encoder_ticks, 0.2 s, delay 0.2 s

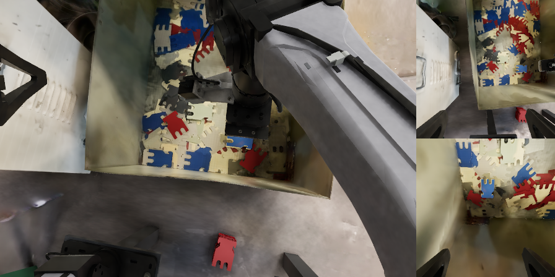R joints 30 121 102 -72 1 -60, 344 -13 368, -3 -1 -100, 100 1 -3, 87. L joints 11 78 98 -84 7 10, 278 259 591, 45 -2 -89, 0 -100 3, 92. Camera 207 4 803, 16 11 -98, 16 -98 -8
2394,3422,3208,1225,2057,1362,87,2177,2930,3166,1089,2131,2159,92

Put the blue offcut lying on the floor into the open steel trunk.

2395,3413,3210,1224,2060,1364,87,2177,2930,3166,1089,2131,2159,92
